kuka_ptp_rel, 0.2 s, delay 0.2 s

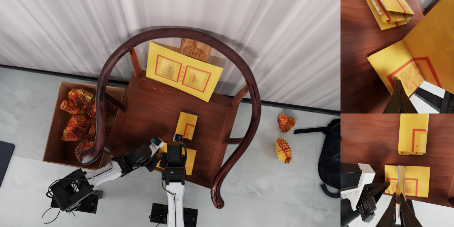R joints 8 70 49 -49 -3 13, 258 -183 116, 33 10 -94, -6 -99 -13, 8. L joints -50 107 49 9 15 -26, 249 -131 25, 22 -65 -73, -55 -70 45, 0. Camera 175 -186 1374, 21 3 -98, 14 -99 0

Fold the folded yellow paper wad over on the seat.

R: PTP_REL {A1 0.14, A2 -0.23, A3 -0.42, A4 0.41, A5 -0.09, A6 0.27}
R: GRIP(0.0)
